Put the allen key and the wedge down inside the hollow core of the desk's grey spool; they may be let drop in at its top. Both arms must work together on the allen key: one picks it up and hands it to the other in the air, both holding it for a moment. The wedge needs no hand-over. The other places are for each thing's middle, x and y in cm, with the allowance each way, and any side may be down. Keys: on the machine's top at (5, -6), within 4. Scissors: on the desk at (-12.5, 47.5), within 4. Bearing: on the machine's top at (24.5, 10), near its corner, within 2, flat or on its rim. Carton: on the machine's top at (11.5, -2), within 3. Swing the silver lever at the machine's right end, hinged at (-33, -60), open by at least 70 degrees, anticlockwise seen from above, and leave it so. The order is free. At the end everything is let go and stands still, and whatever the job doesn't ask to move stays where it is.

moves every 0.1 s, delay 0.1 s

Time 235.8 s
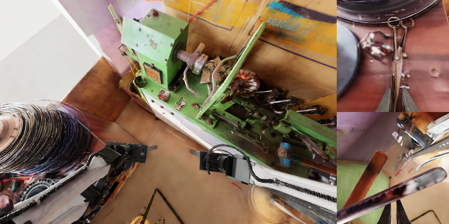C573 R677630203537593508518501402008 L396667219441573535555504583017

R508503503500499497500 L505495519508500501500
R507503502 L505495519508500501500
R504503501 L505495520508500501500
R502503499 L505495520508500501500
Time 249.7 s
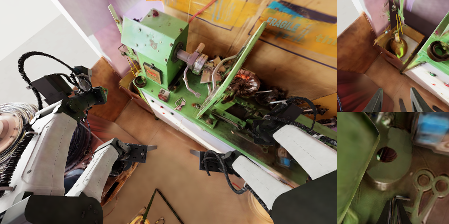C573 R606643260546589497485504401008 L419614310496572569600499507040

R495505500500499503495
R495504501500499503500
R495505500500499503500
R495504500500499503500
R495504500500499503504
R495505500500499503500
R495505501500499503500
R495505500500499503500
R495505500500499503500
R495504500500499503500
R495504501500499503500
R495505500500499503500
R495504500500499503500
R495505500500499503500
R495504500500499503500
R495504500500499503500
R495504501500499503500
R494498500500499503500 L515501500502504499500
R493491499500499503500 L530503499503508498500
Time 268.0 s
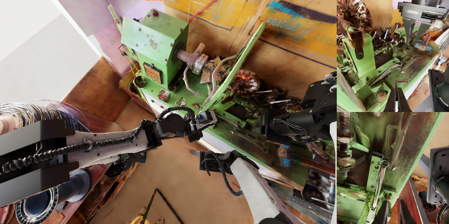C573 R578612262498600504469503405017 L535609270594527518523486404004

R495521503502519500500 L452526510482489513500
R495520502502518500500 L454526509483489512500
R495521502502518501500 L453526509483488511500
R495521502502519501500 L452528508482488511500
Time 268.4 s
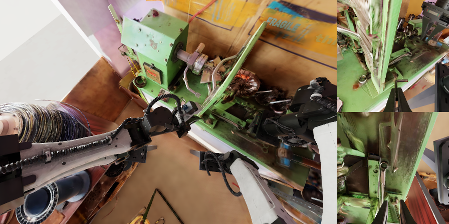C573 R577616263499600506455505411017 L525611275590536525534479408004

R495521501501518501500 L455527506483489510500
R494521501502518500500 L454525505483488509500
R495522501502519500500 L453526504482487509500
R495520500501518500500 L457525502483488509500
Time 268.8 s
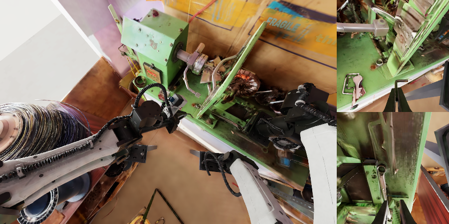C573 R576621263500600508440506420017 L513614281583545532548472417004

R497521500501516500500 L456524501483487508500
R497524500501515500500 L454523500482486508500
R498522499501512500500 L460518500484487506500
R499524500500508499500 L459515498484486505500
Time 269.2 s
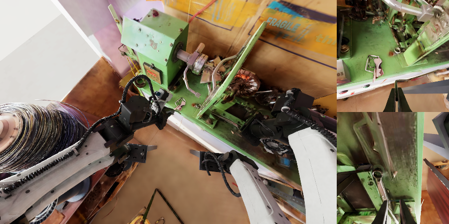C573 R574627263501600509429507430017 L500617285574555539562467429004

R500526502500504499500 L459513498484485505500
R499525500 L465507498487487503500
R500518499 L465502498488486502500
R500512499 L462500497487485502500
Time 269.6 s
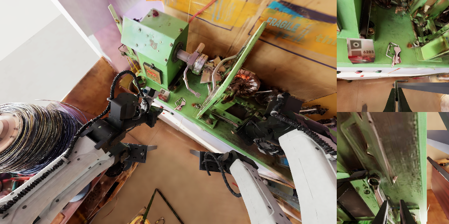C573 R574632264502599511425509434017 L486620288563564544575463446004

R500509498 L468499496489487501500
R498510495497500500500 L467499493489486502500
R498510494496500501500 L464500490489485502500
R497510494496500501500 L470500491491488502500
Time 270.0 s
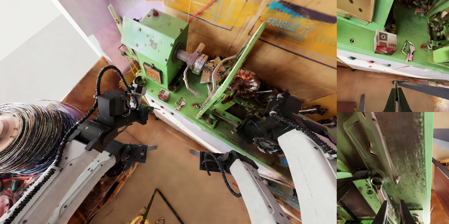C573 R575632265503599513425511434017 L474619289553570548585460465004

R497509494496500501500 L467498490491487502500
R497509494496500501500 L466498487490486502500
R497509494496500501500 L473497488492489501500
R497509493496500501500 L472498486492488502500
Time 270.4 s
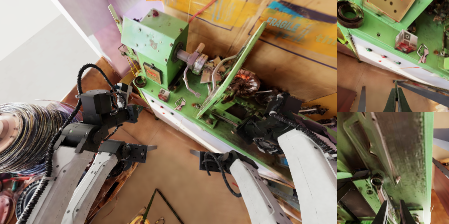C573 R575632265503599513425510435017 L464617290543573553590460482004

R497509493496500501500 L469498483491486502500
R497509494496500501500 L476497486493489501500
R497509494496500501500 L474496484492487501500
R497509493496500501500 L472497480491486501500
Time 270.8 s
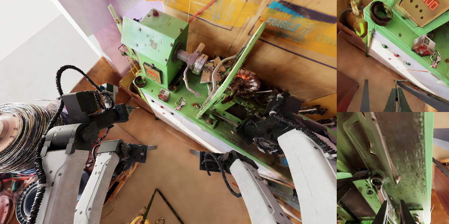C573 R575632265503599513425510435017 L453615288532578555593462500004

R497509494496500501500 L478498483492489501500
R497509493496500501500 L477498481491488501500
R497509493496500501500 L476499478490487501500
R497509494496499501500 L479499481491489501500
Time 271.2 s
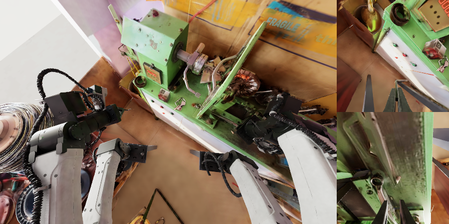C573 R575632265503599513425510435017 L442613285519582554592465521004

R497509494496499501500 L478498479491488501500
R497509493496499501500 L476499475489487501500
R497509494496500501500 L479500478490488501500
R497509494496499501500 L479499476489488501500
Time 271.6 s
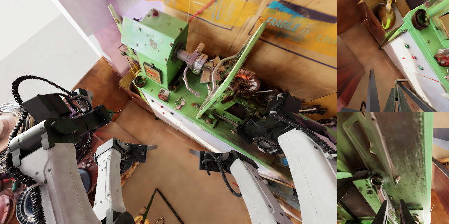C573 R575632265503599513425510435017 L432611281508585552586469539004

R497509493496499501500 L478499472488488501500
R497509493496499501500 L480499475489488501500
R497509494496499501500 L479499472489488500500
R497509494496499501500 L480499469488488499500
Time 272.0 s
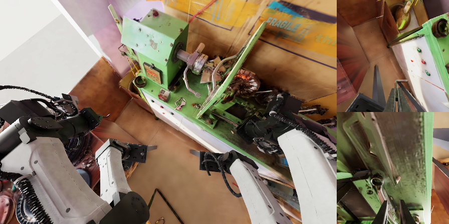C573 R575632265503599513425510435017 L424609277500589546581473552004

R497509493496499501500 L481498471489487499500
R497509494496499501500 L482498470489489499500
R497509493496499501500 L483497467488488498500
R497509493496499501500 L483497467489488498500
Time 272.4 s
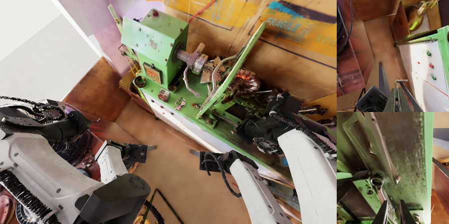C573 R575632265503599513425510435017 L415607271493592539572478565004

R497509494496499501500 L483497466489488497500
R497509493496499501500 L484497464489488496500
R497509494496499501500 L485496464490488495500
R497509493496499501500 L486497462490488495500
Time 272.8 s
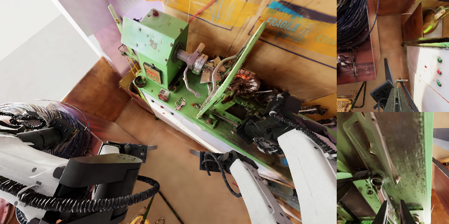C573 R575632265503599513425510435017 L404605261487595530560483579004

R497509494496499501500 L487497461491488495500
R497509494496499501500 L487496460491487495500
R497509493496499501500 L488496460491488494500
R497509494496499501500 L489497460492488493500
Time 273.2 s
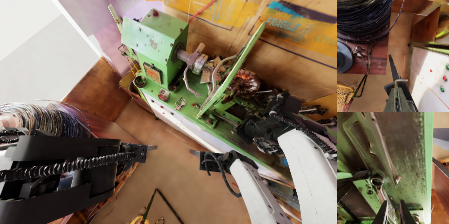C573 R575632265503599513425510435017 L395604250485597521546488588004

R497509494496499501500 L490498459493488493500
R497509494496499501500 L498499470494492494500
R497509494496499501500 L498499471495492494500
R497509494496499501500 L496498468495491495500
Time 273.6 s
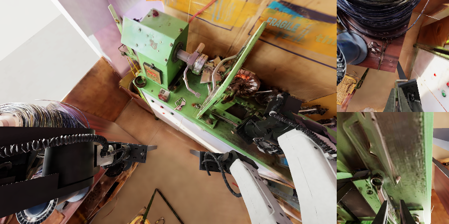C573 R575632265502599513425510435017 L388603239486598514533491594004

R498508494497500500500 L491498461495487495500
R499505496 L496499470496491495500
R500502498 L495500471496491496500
R501501499 L493500467496490496500
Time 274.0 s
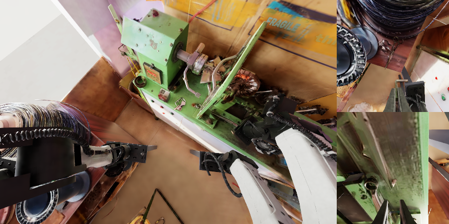C573 R574634263501599510425508434017 L382603228487599510522493597004

R501501498 L490499460496488496500
R502501498 L494500469496490497500
R502501498 L494501470497491498500
R502501498 L493501468497489498500
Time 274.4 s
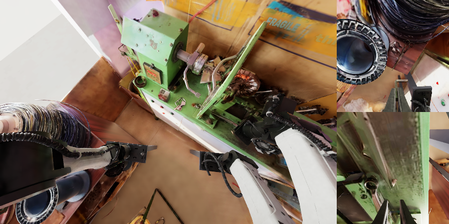C573 R574634264501599511425508434017 L377603218486599506511496599004

R502501498 L489501460497486498500
R501501497 L493502470497489498500
R501501497 L492503470498489499500
R502500498 L491502468498487499500
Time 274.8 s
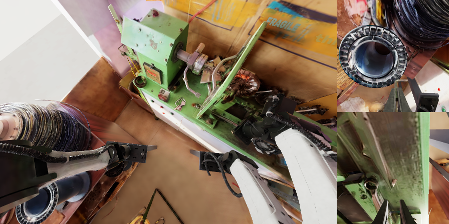C573 R573635263501599510425508434017 L372603207485599503502497600004

R502500499 L487503462498484500500
R502500499 L492504472499487499500
R502500499 L497512481499489499500
R502500499 L500517487499491499500
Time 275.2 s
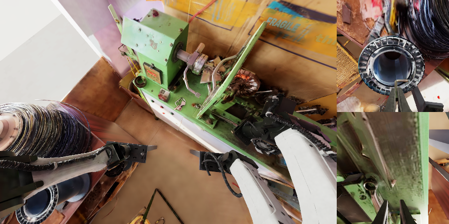C573 R573635263501599510425508434017 L366605198482598500492498600004

R502500498 L501521488499492498500
R502500499 L505526492500493497500
L509528496501494495500
L511525499501495495500
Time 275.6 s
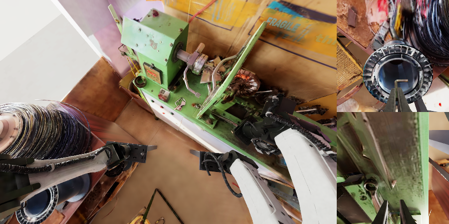C573 R574635263502599510425508434017 L364609195480598498489499599004

L510521499501495496500
L511520499501496496500
L511520499501496495500
L511520500501496495500
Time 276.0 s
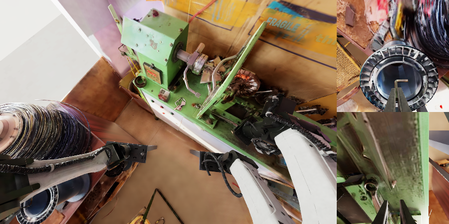C573 R574635263502599510425508434017 L364612195480598498488500599004

L511520501501496495500
L512517501501496495500
L513514501501496495500
L512512501501496495500
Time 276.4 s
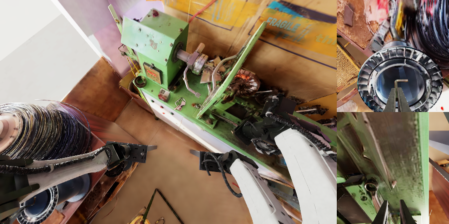C573 R574635263502600510425508434017 L363614195479598498488500599004

L513512502502496494500
L514511502502496494500
L514511502502496494500
L514511502502496494500
L514511502502496494500
L514511502502496494500
L514511502502496494500
L514511502502496494500
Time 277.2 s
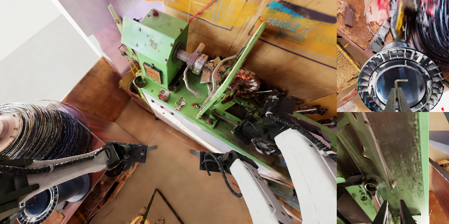C573 R574635263502600510425508434017 L363615194479598498488500599004

L513509502502496495500
L510507502501497496500
L506503502501499497500
L504501502
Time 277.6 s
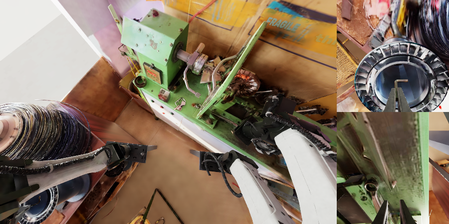C573 R574635263502600510425508434017 L365617194482598498485499599004

L504501502
L503500502
L502500502
L502500502
L502500502
L502500502
L502500502
L502500502
L502500502
L502500502
L502500502
L502500502500500499525
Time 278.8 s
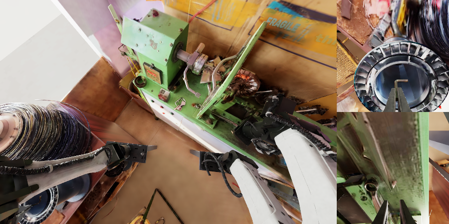C573 R574635263502600510425508434017 L366617194483598498485499599004

L502500502500500499525
L502499501500500500515
L502500501
L502500501
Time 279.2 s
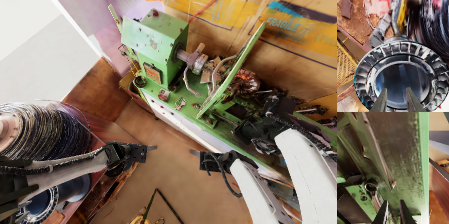C573 R574635263502600510425508434017 L366617194483598498485499599028

L502500502
R501508500 L502485502
R502515500500499500500 L501473502
R502515500 L500470501
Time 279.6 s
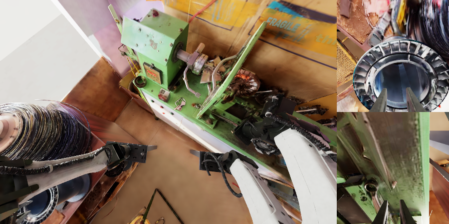C573 R574636263502599510425508434017 L367617195484599499485499599028

R502515502 L499467504
R503514504 L503471509
R502513503 L505473511
R502510503 L503473512
